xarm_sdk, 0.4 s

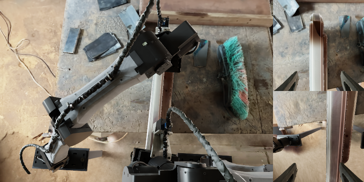R 29 -39 235, 21 30 -93, -10 -94 -32, 73. L 329 -79 230, 43 -14 -89, -7 -99 12, 74. Camera 52 -12 808, 28 1 -96, 5 -100 0
right.set_servo_cartesian([29.1, -39.1, 234.6, -160.9, -9.6, -9.4])
right.set_gripper_position(668)
left.set_servo_cartesian([328.7, -79.1, 230.3, 172.1, -26.0, -0.7])
left.set_gripper_position(677)

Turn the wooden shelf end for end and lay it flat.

right.set_servo_cartesian([21.7, -60.4, 219.9, -170.4, -9.9, -6.0])
right.set_gripper_position(676)
left.set_servo_cartesian([347.2, -86.2, 211.1, 174.9, -27.6, -2.0])
